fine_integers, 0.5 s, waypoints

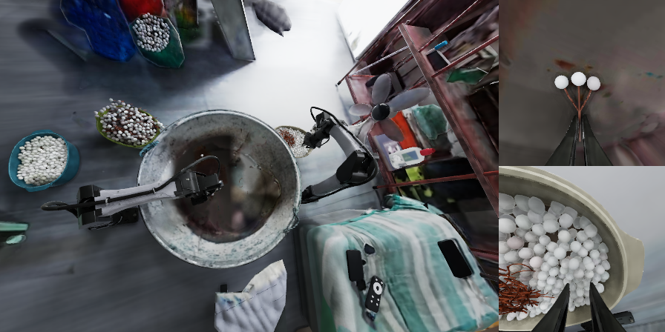R 309 -533 81, -1 0 -100, -46 -89 0, 24. L 59 92 102, -12 -4 -99, -95 -28 13, 6. Camera 0 0 850, 24 -21 -95, -10 -98 19
30911,-53283,8091,-30517,7409,88,2377,5890,9194,10207,24321,-18134,-1081,572

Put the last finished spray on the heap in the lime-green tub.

30910,-53282,8093,-30510,7398,97,2337,6086,9349,12863,24493,-18252,-1041,0
